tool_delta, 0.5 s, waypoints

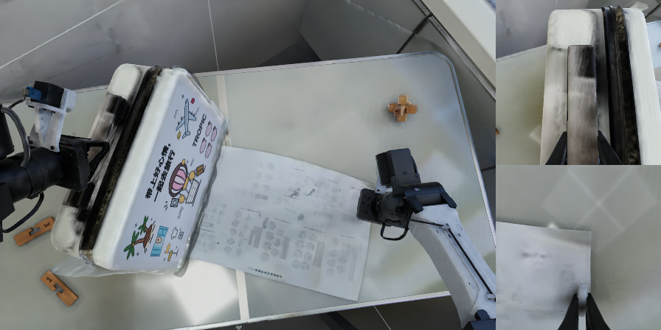R 288 846 59, 0 100 0, 97 0 -23, 9. L -246 579 146, 37 79 50, 93 -27 -26, 27. Camera 863, 0 98 19, 100 0 0

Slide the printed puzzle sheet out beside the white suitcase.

R498501480500499500491 L500500500500500500473
